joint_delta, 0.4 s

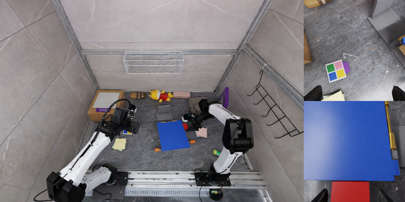R joints 2 105 75 -66 -41 -98, 304 -181 115, -11 65 -75, 99 15 -2, 65. L joints -24 62 56 -45 0 1, 275 183 212, 58 -26 -77, -41 -91 0, 93. Camera -122 54 892, 65 1 -76, 1 -100 0

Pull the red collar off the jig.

R508484486517496513460
